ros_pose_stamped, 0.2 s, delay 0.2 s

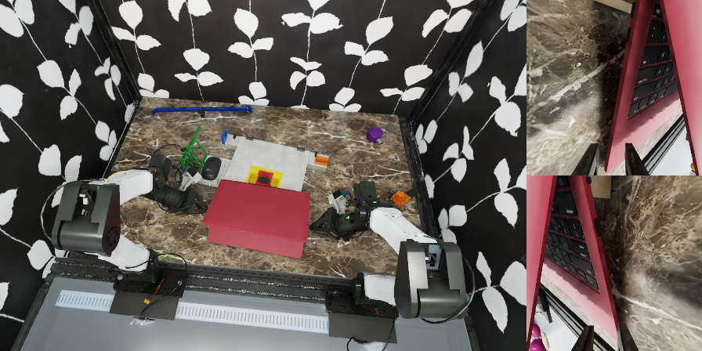R 189 -169 64, 8 71 -70, -9 -70 -71, 19. L 221 188 58, 6 -70 -71, -7 -71 70, 20. Camera -175 -28 909, 54 4 -84, 9 -100 2
right_pose: {position: {x: 0.1889, y: -0.1691, z: 0.0644}, orientation: {x: -0.921, y: 0.055, z: -0.018, w: 0.384}}
right_gripper: {position: 0.0193}
left_pose: {position: {x: 0.2214, y: 0.1883, z: 0.0584}, orientation: {x: 0.924, y: -0.024, z: 0.041, w: 0.379}}
left_gripper: {position: 0.0198}

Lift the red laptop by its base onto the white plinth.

right_pose: {position: {x: 0.2032, y: -0.1608, z: 0.0543}, orientation: {x: -0.909, y: 0.009, z: -0.088, w: 0.408}}
right_gripper: {position: 0.0285}
left_pose: {position: {x: 0.2323, y: 0.1736, z: 0.0537}, orientation: {x: 0.913, y: -0.050, z: 0.121, w: 0.387}}
left_gripper: {position: 0.0315}
